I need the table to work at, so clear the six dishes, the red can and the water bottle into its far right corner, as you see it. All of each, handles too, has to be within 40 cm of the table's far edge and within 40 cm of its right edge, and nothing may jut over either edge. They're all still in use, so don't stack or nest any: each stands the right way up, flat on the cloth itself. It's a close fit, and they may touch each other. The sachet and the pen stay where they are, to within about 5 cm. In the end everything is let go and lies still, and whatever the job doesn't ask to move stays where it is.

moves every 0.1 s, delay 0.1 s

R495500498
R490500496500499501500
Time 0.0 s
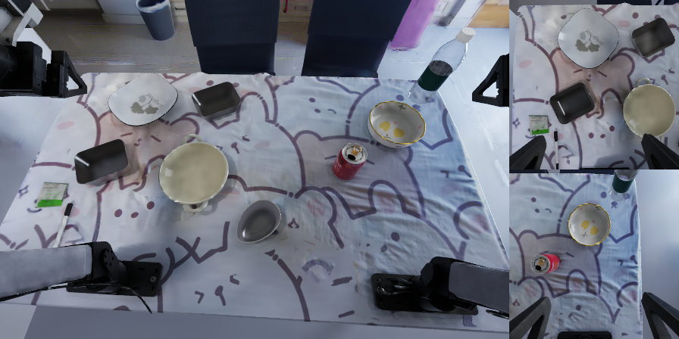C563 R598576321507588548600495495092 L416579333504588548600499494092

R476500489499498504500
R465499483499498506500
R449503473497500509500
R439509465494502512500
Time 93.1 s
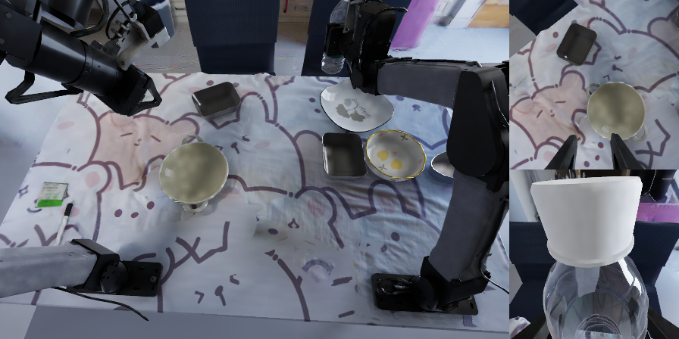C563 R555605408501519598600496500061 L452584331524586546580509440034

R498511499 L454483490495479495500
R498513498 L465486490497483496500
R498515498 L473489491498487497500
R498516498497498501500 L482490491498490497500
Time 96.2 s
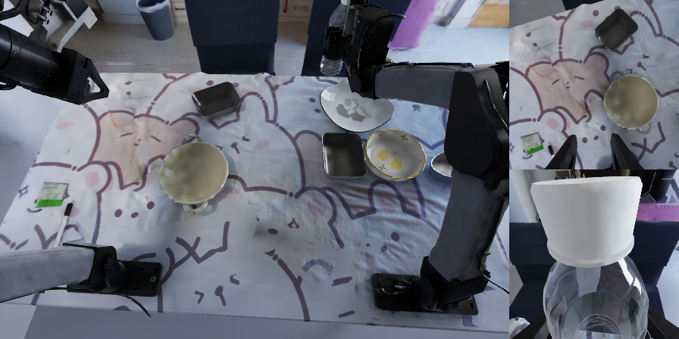C563 R555607408501518598600497500061 L433579331514587547595502468034

R499503500
R498502500
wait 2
R500507500
R501512499500500502500
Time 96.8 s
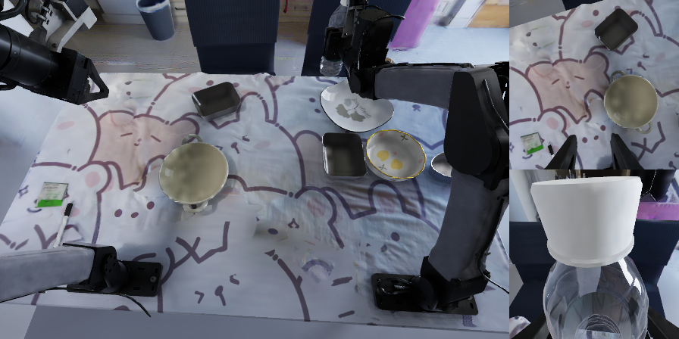C563 R555607408500518598600498500061 L433579331514587547595502468034

R501520498
R501523498499500503500
R500521499
R500517500
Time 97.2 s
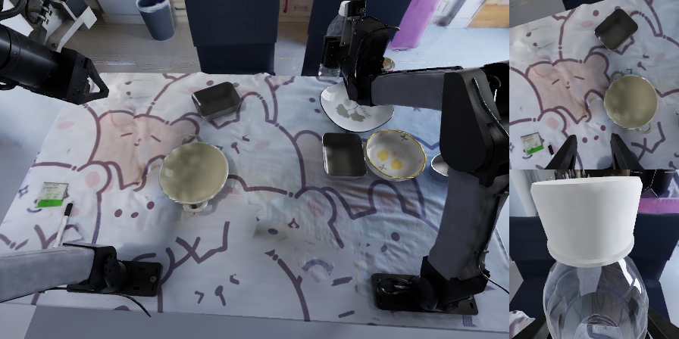C563 R555614407500520598600499500061 L433579331514587547595502468034

R499512500
R499510500
R500508500
R500506501
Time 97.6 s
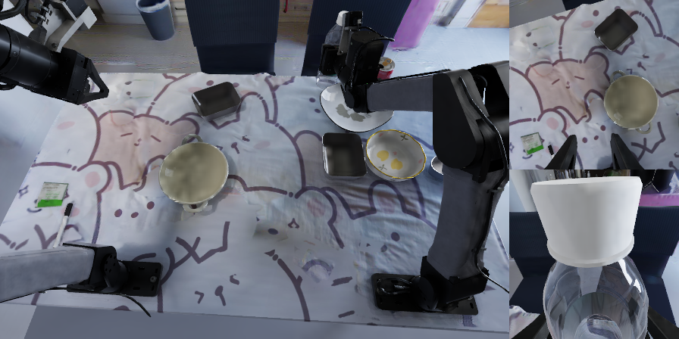C563 R555619407500520598600500500061 L433579331514587547595502468034

R500505501
R500504500
R500502500
hold
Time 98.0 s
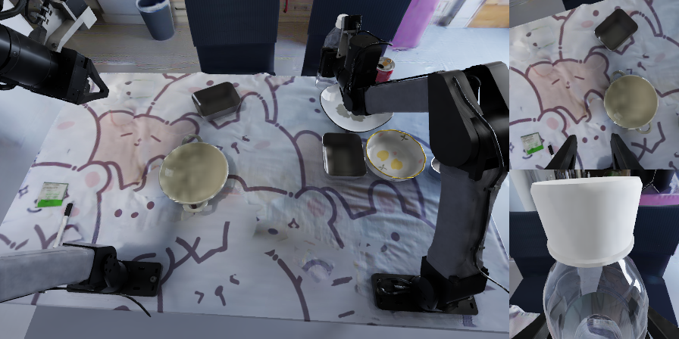C563 R555621407500519598600500500061 L433579331514587547595502468034

hold
hold
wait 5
R500501500500500500531
R500501500500500500531
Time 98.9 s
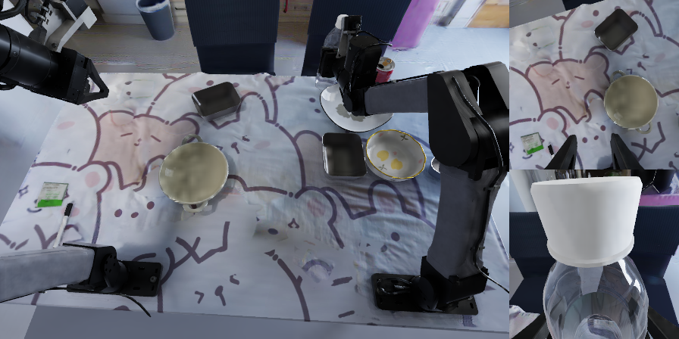C563 R554621407499519598600501501068 L433579331514587547595502468034

R500501500500500500518
R500502500
R501503500
R500503499
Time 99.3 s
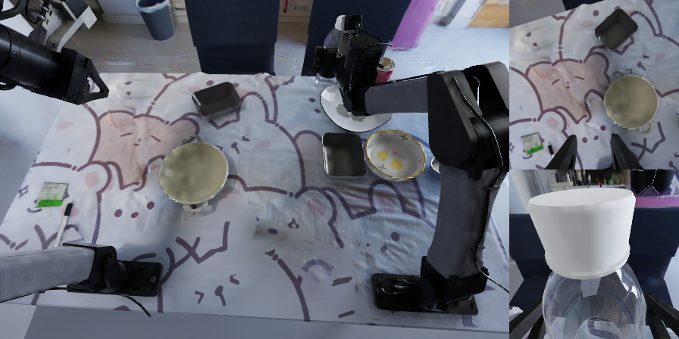C563 R554620407499518598600501501092 L433579331514587547595502468034

R501492494500500500500
R501482490502500500500
R502466477504499501500
R502444466507499501500
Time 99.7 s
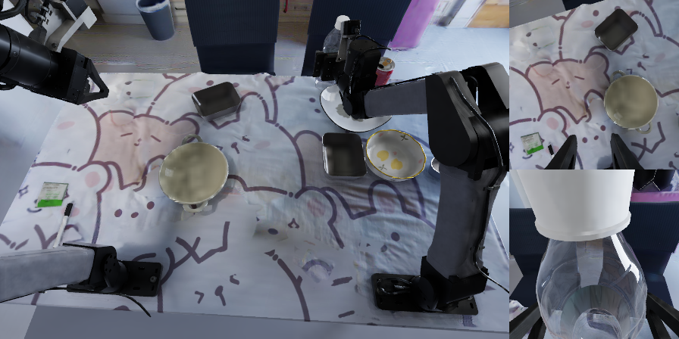C563 R555624405499521598600500501092 L433579331514587547595502468034

R502429456509499502500
R502425453510499502500
R495446453504497503500
R485469454497495503500
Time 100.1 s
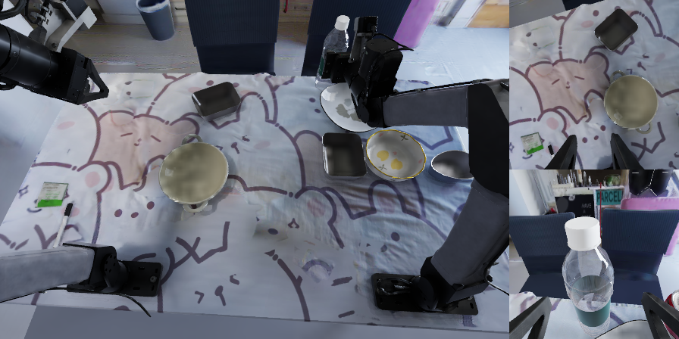C563 R557611391498518598600501501092 L433579331514587547595502468034

R467486453490491505500
R455496450484488506500
R445499446478485509500
R443502444474484510500
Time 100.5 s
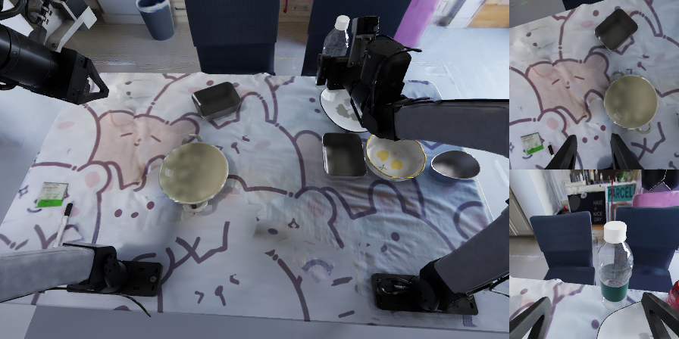C563 R547605378488523597599507510092 L433579331514587547595502468034

R443505442469485510500
R444506442466486509500
R443502443464488509500
R445500441463489508500
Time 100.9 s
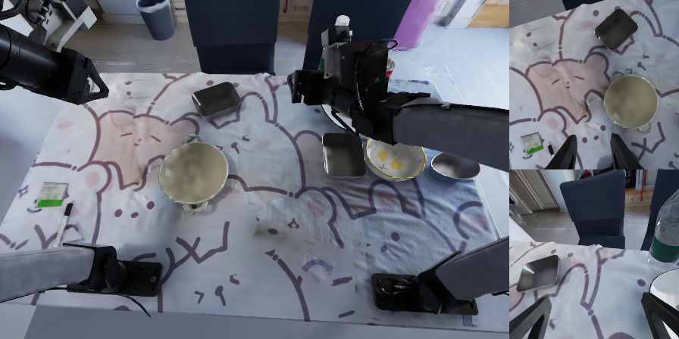C563 R528608364469546583595522523092 L433579331514587547595502468034

R446502440462491506500
R447508440461492503500
R449524440460493499500
R453537439460494495500
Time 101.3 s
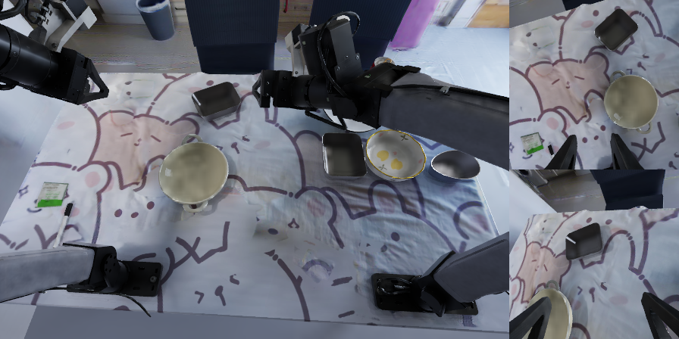C563 R507604351454564562588539525092 L433579331514587547595502468034

R461545442464496492500
R467544447468497492500
R474539456475498492500
R478534463480498493500
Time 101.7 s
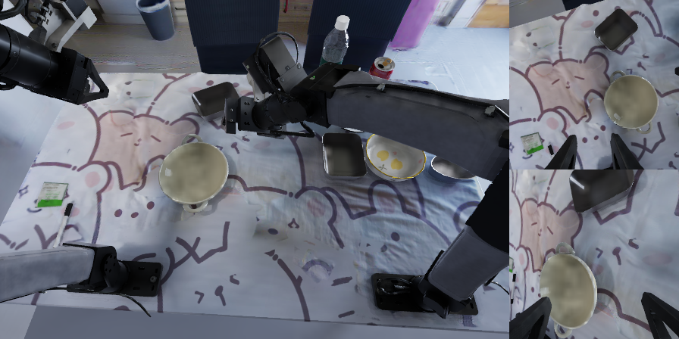C563 R491618338454581535589543517092 L433579331514587547595502468034

R484528473485498494500
R488524479489498495500
R494516486493499496500
R496509489496499497500
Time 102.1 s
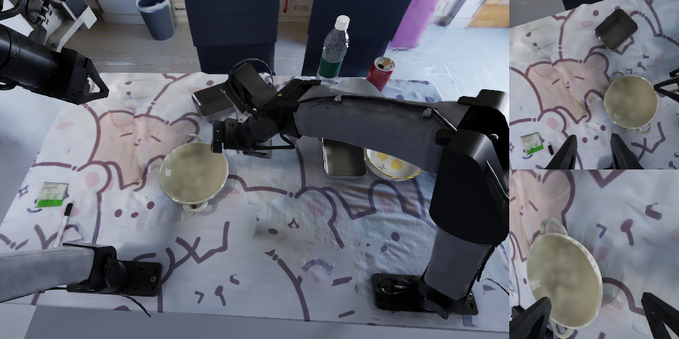C563 R484629332457587523590542513092 L433579331514587547595502468034

R498501492498499498500
R499498493
R499497494
R500497494
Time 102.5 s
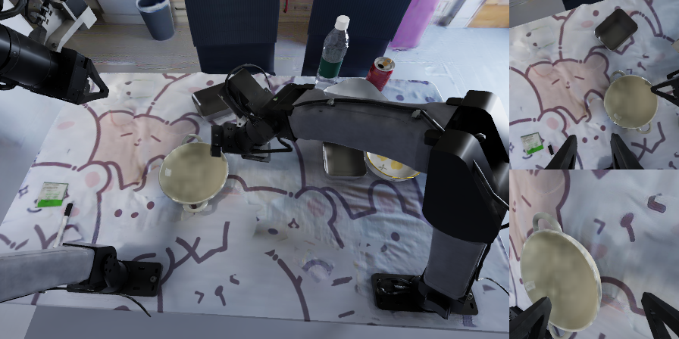C563 R484631331457588521590541512092 L433579331514587547595502468034

R500498494
R500497494
R500498494
R500498494
R500498494
R500498494
R500498494
R500498494
R501498495
R502498497
R503498498
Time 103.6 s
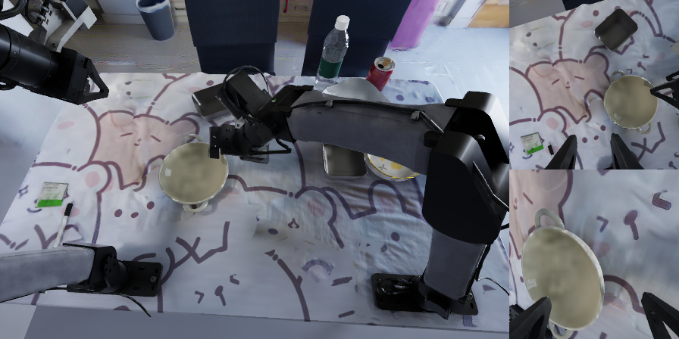C563 R483631330457588521590541513092 L433579331514587547595502468034

R503498498
R503498498
R503498498
R503499498
R503499498
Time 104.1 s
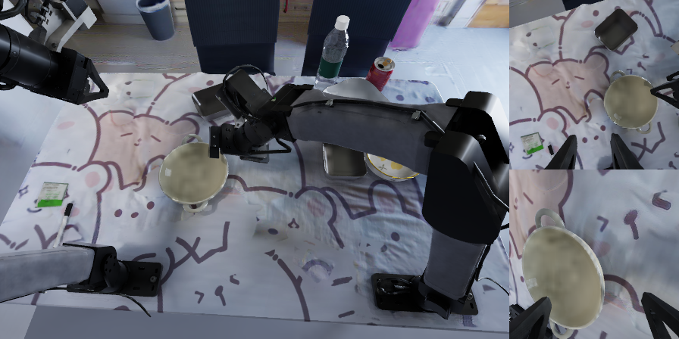C563 R483631330457588521590541513092 L433579331514587547595502468034

R503500498
R503499499
R503499499
R503499499
R502499499
R502499499499500499460
R502499499499500499460
R502500499499500499475
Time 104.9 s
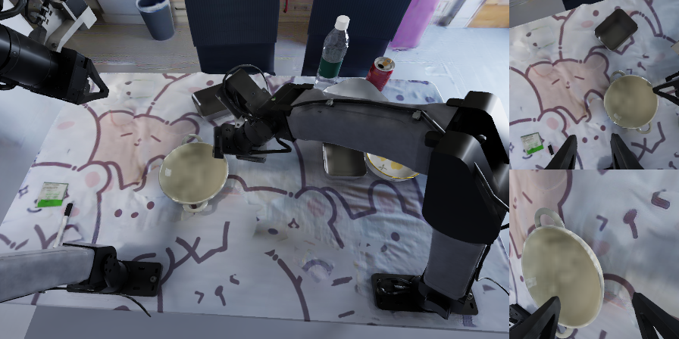C563 R483631330458588520590541513063 L433579331514587547595502468034

R502500499499500499495
hold
hold
hold
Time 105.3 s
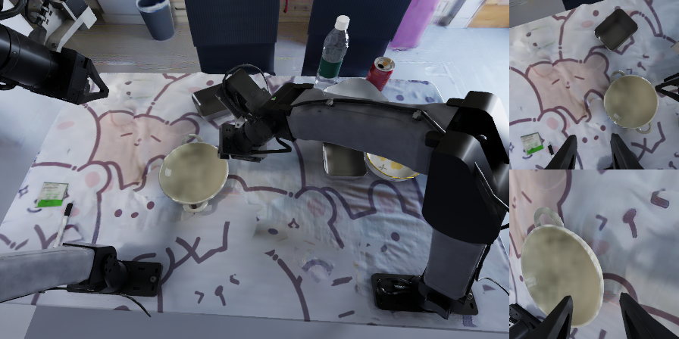C563 R483631330458588520591540513048 L433579331514587547595502468034

hold
R497505501501500500500
R493510503502501501500
R491520503
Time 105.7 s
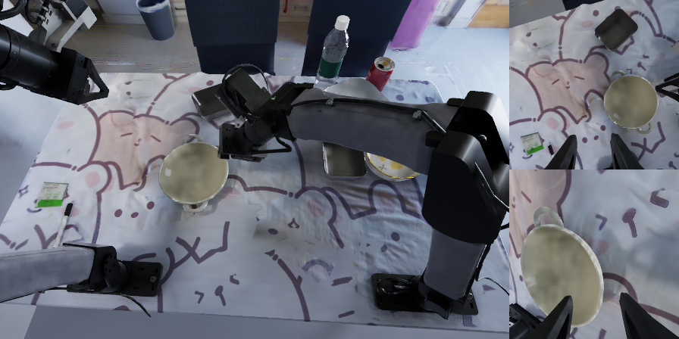C563 R483631330458589520591540512048 L433579331514587547595502468034

R488527503503501501500
R488529501503501501500
R490530499
R492524499502501500500
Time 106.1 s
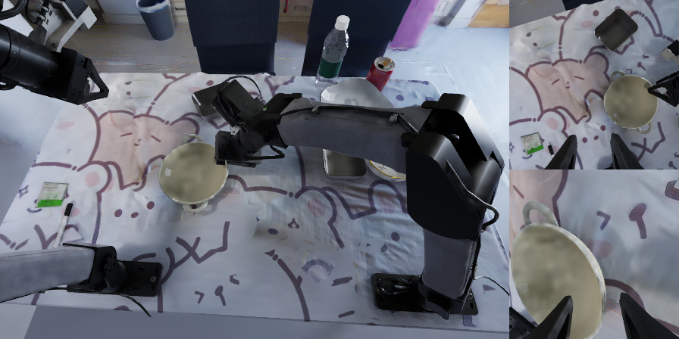C563 R480637329458589519591540513048 L433579331514587547595502468034

R493518500501501500500
R495512501
R496509501
R496504502
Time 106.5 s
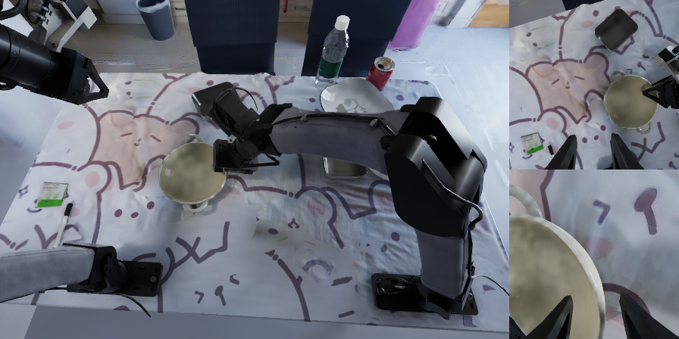C563 R478643328459589517591540513048 L433579331514587547595502468034

R497503503
R498503504
R499503504
R499503504
R499503504
R499503504
R499503504
R499503504
R499503504
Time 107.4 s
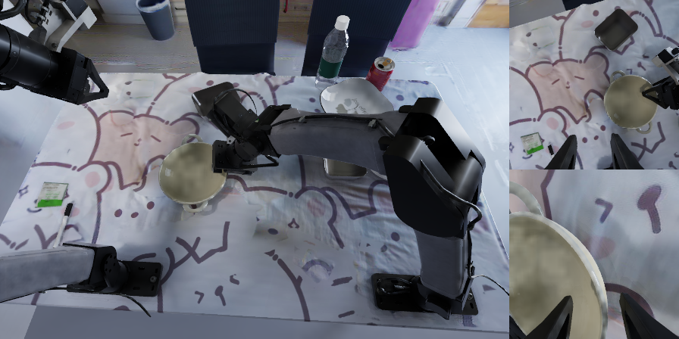C563 R478643327458589518591540513048 L433579331514587547595502468034

R500504503
R501505502
R502505500
R503505500
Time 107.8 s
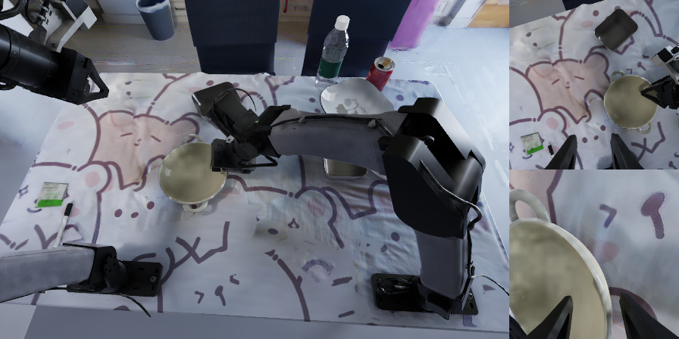C563 R477642328457588519590541513048 L433579331514587547595502468034

R503505499
R503505499
R503505499
R503505499
R503505499
R503505499
R503505499
R502503500
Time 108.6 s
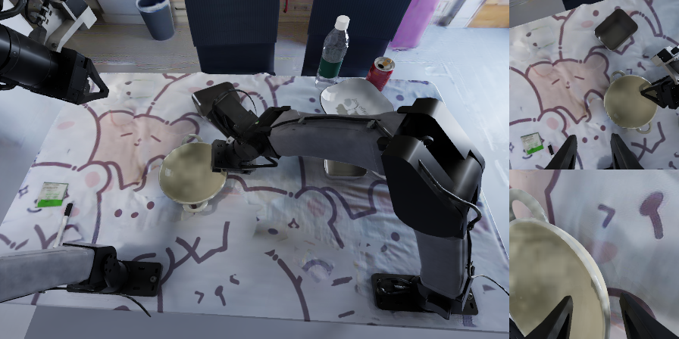C563 R477643328457588520590541513048 L433579331514587547595502468034

hold
hold
hold
R500500500499500500460
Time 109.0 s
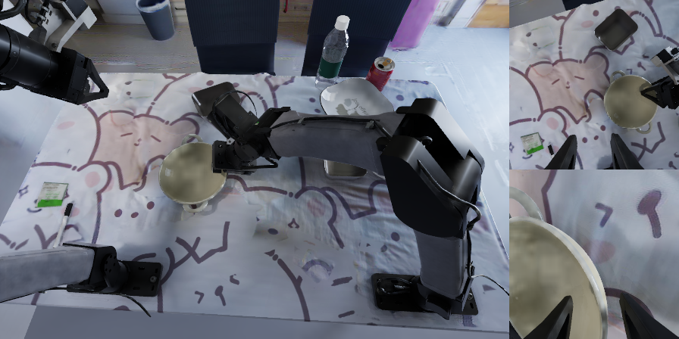C563 R477643328458589520591540513048 L433579331514587547595502468034

R500500500499500500460
R500500500499500500472
R500498500499500500493
R500498500499500500493
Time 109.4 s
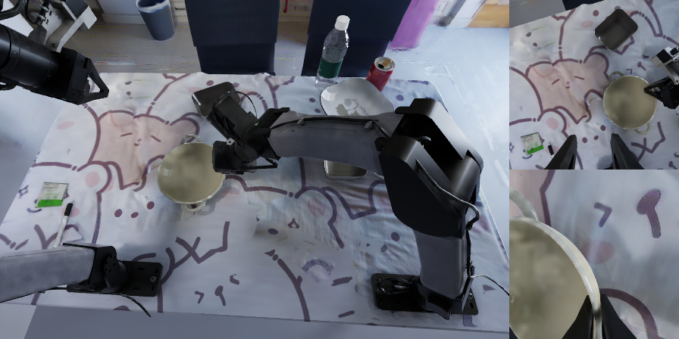C563 R477644328458589520591540513008 L433579331514587547595502468034

R500498500499500500493
R496482501500499503493
R493466502501498505493
R490435502503498509493
R488405501505497514493
R491386503506499515493
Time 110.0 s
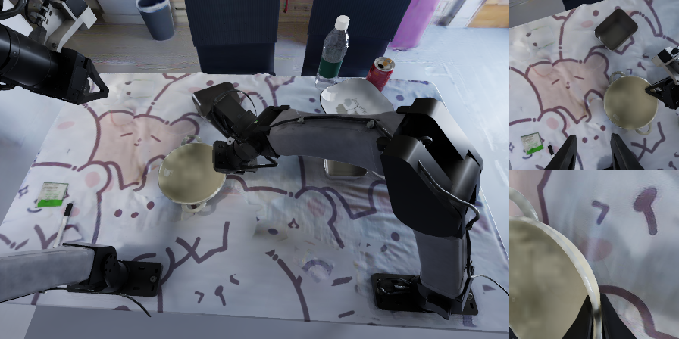C563 R478643328460590519592538512008 L433579331514587547595502468034

R493371504508500516493
R498361505508502517493
R506362504507505516493
R521379493505506513493
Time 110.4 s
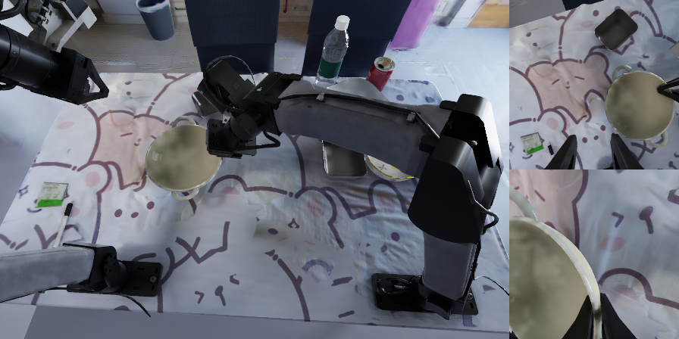C563 R478621328458589520591540512008 L433579331514587547595502468034

R534396482504506511493
R550419469503507510493
R558432462503508510493
R566453461502510509493
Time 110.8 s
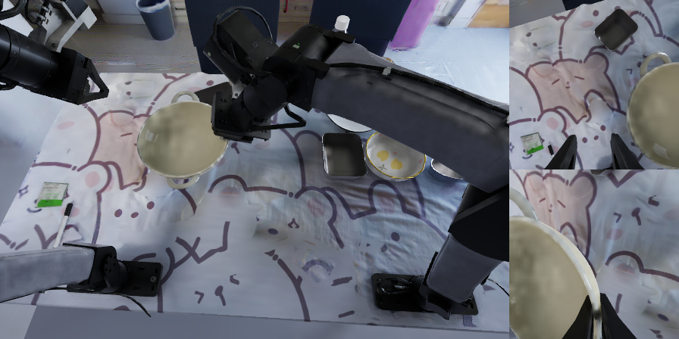C563 R487602322458588523590542508008 L433579331514587547595502468034

R568468465502510509493
R568473479504511509493
R569473492506512510493
R567468505508513512493
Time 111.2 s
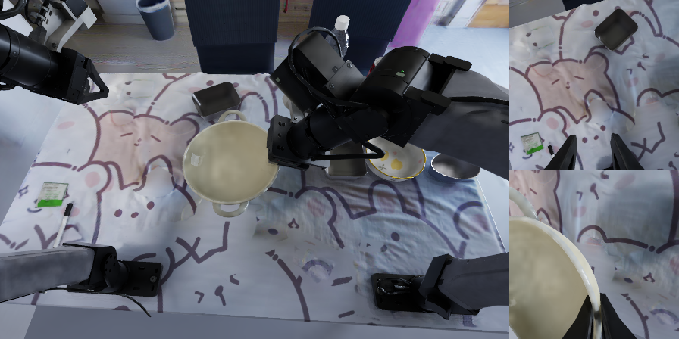C563 R511601309463590523592539498008 L433579331514587547595502468034

R567467509510512512493
R563469510509509511493
R559472508509505511493
R556474509508503510493
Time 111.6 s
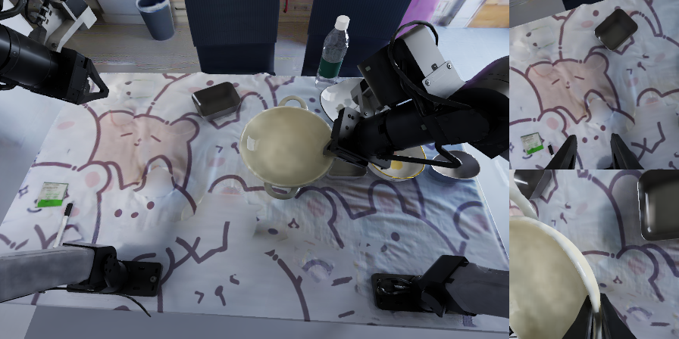C563 R536600312467589533590540481008 L433579331514587547595502468034

R556476510509502509493
R555476513510501507493
R554477515510500506493
R552477518511499506493
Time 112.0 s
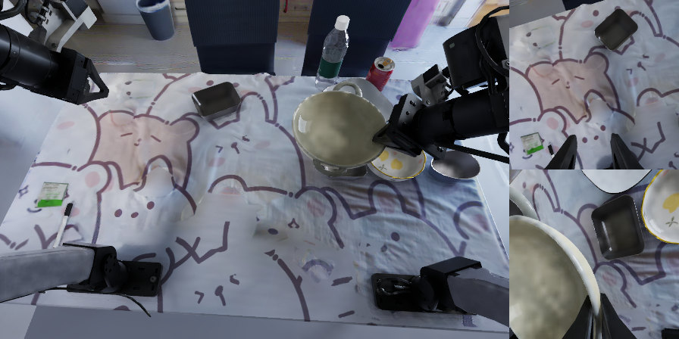C563 R560599318473589538586540468008 L433579331514587547595502468034

R551476521511499505493
R550474526511499505493
R550470531512499504493
R550467535514499504493
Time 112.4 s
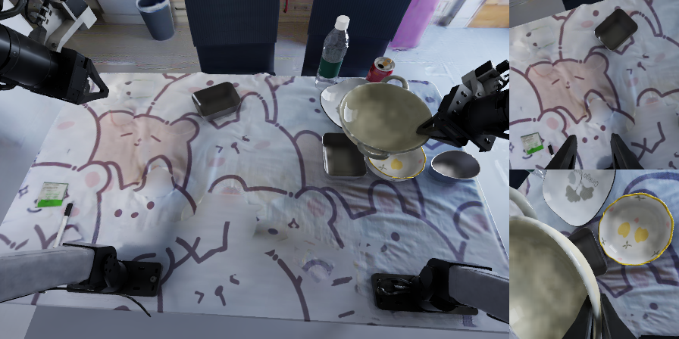C563 R583602324479590539582538457008 L433579331514587547595502468034

R550467537514499504493
R551466540514500504493
R551464543514501503493
R548465547514502503493
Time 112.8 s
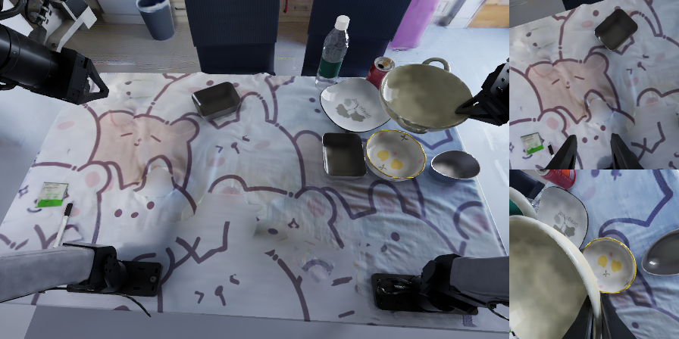C563 R606601335484590542578537450008 L433579331514587547595502468034

R545467550513502504493
R536469556512502505493
R530470561511503506493
R521480565510504506493
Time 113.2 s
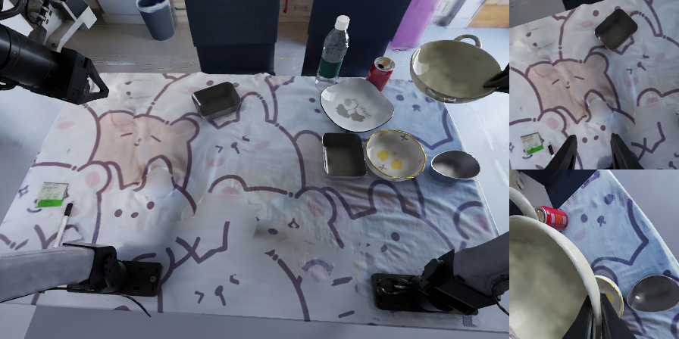C563 R624600352489589545576537446008 L433579331514587547595502468034

R516489566508505507493
R511503555507505507493
R506511546507505506493
R502519528507504505493
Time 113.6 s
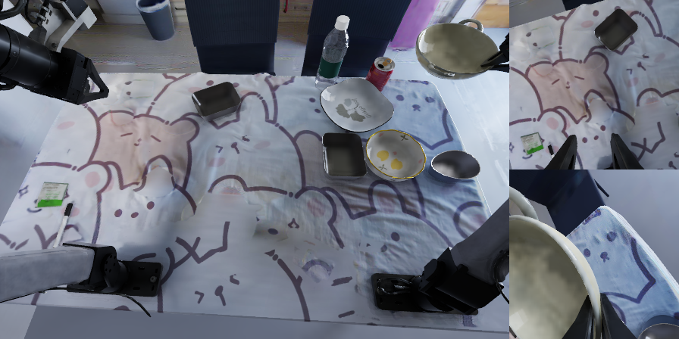C563 R634608371489589545571539441008 L433579331514587547595502468034

R505518524510504502493
R506515521513504501493
R507511521514503500493
R507496522516502499493
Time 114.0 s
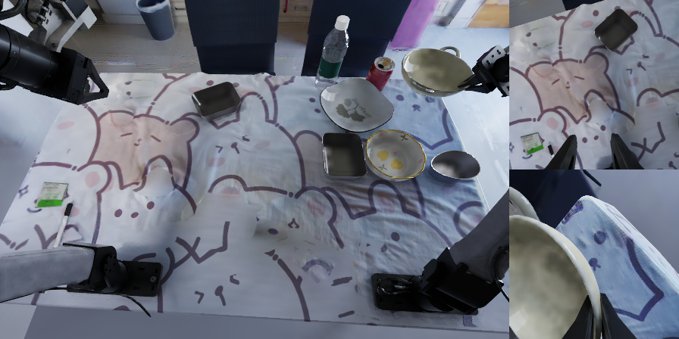C563 R635626373488591539566537435008 L433579331514587547595502468034

R507485524517501498493
R506479523517500498493
R504478520515500499493
R503475517514500500493
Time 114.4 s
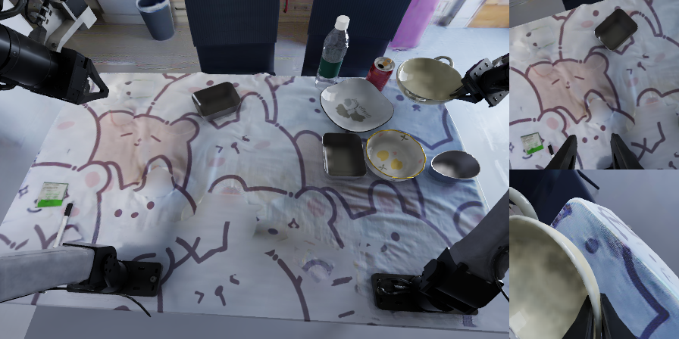C563 R636634374490590542565538434008 L433579331514587547595502468034

R502471516513499500493
R501469516513499500493
R500468515513499500493
R501469514512499501493
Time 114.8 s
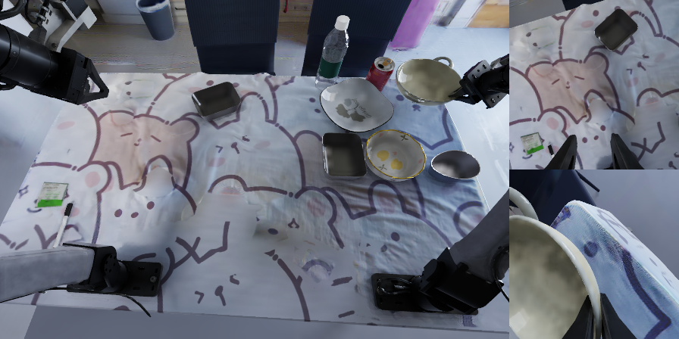C563 R636635375491590543565538435008 L433579331514587547595502468034

R501468513512499501493
R500467514512499501493
R499468514512499501493
R500468514512499501493
R500468513512499501493
R500467513512499501493
R500468514512499501493
R500468514512499501493
R500468513512498501493
R500468513512498501493
R499468514512498501493
R499467514512498501493
R499467514512498501493
R500468514512498501493
R499467514512498501493
R499467514512498501493
R499467514512498501493
R500467514512498501493
R500468514512499501493
R499468514512498501493
R498468513511498501493
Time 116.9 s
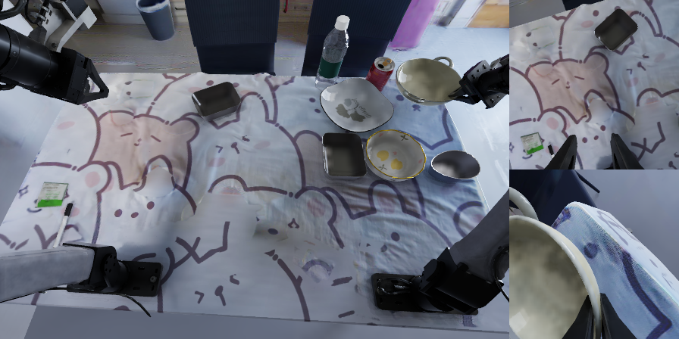C563 R636635375491590544565538434008 L433579331514587547595502468034

R498469513511498501493
R497469513511498501493
R497479510510498502493
R496489507509498503493
R495500503507498504493
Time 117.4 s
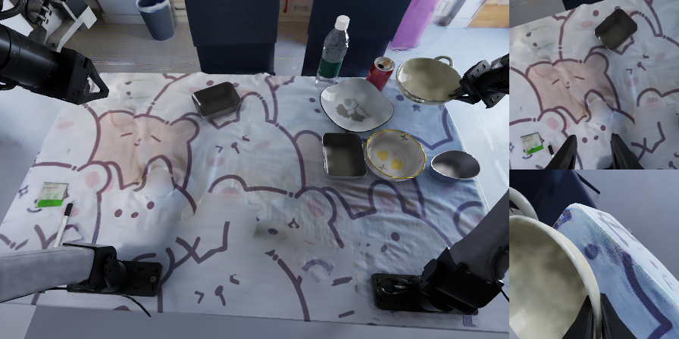C563 R636636375492589544565538435008 L433579331514587547595502468034

R492506501506497504493
R495501505508497504493
R497496510510498503493
R499491513511498502493
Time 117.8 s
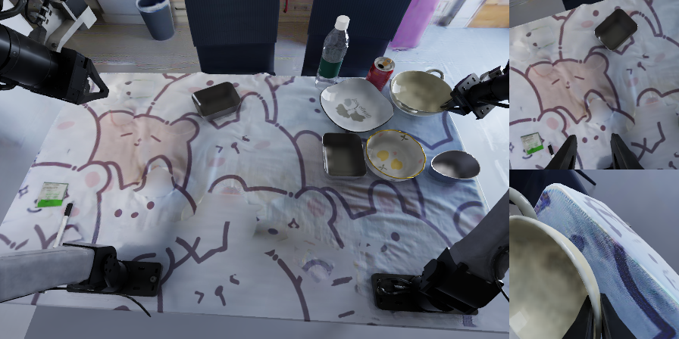C563 R635643373490591541565538434008 L433579331514587547595502468034

R499493511509498502493
R499493508507498502493
R498494506506498503493
R498495506506498503493
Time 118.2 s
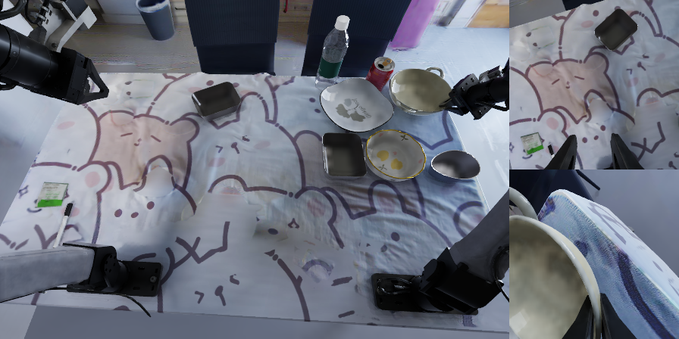C563 R635644374490589545565540435008 L433579331514587547595502468034

R498496505506498503493
R499496504504499502493
R501497502503499501493
R502498500501500500493
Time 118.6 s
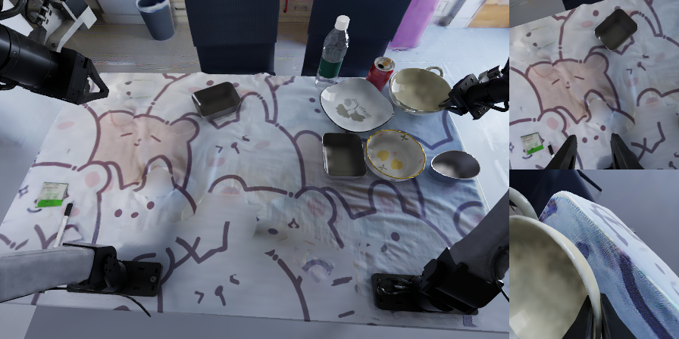C563 R635644375490588546565541436008 L433579331514587547595502468034

R504499499
R504499499
R503499499
R503499499
R503499499
R503499499
R503499499
R503499499
R503499499
R503499499
R502499499
R502499499
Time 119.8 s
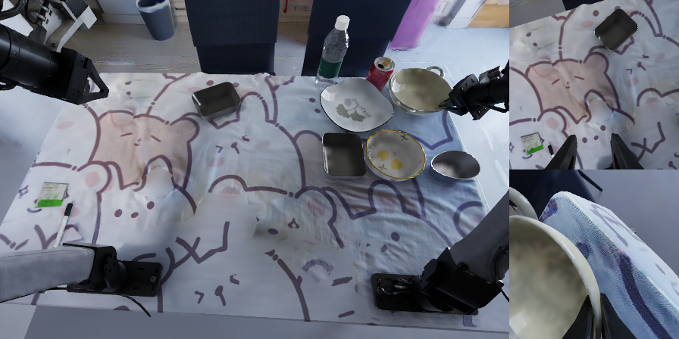C563 R635644375489588546565542436008 L433579331514587547595502468034

R502499499
R502499499
R502499499
R502499499
R502499499
R501499499
R501499499
R501499499
R501499499
R501499499
R501499499
R501499499
R501499499
hold
R501499499499500499527
R501499499499500499527
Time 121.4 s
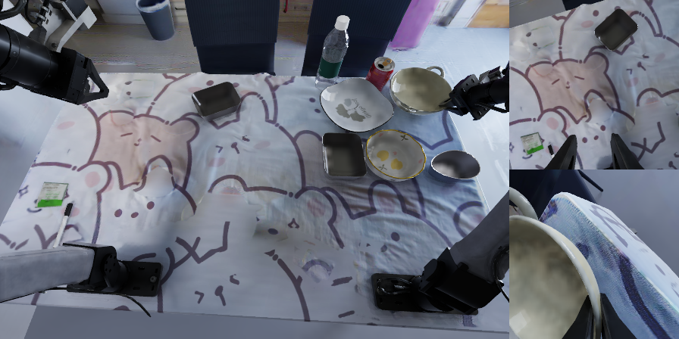C563 R635644375489588547565542437011 L433579331514587547595502468034

R500499499499500499520
R497499499
R495499500
R495499500
